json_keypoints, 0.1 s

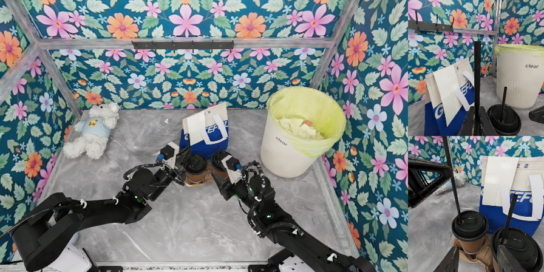R 288 -115 197, 75 64 -17, 65 -76 0, 44. L 333 -11 254, 76 -63 15, -64 -77 0, 6. Camera -113 -57 895, 62 -1 -78, -1 -100 0
{"right": {"points": [197.9, -191.1, 217.8, 267.2, -90.1, 197.0, 308.8, -139.2, 196.7]}, "left": {"points": [241.7, 65.2, 236.1, 324.9, -20.4, 253.9, 341.2, -0.7, 253.8]}}

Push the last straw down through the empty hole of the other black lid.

{"right": {"points": [198.0, -191.0, 218.2, 267.2, -89.9, 197.2, 309.0, -139.3, 197.0]}, "left": {"points": [242.3, 65.9, 226.2, 327.8, -16.6, 245.7, 340.5, -1.1, 245.6]}}
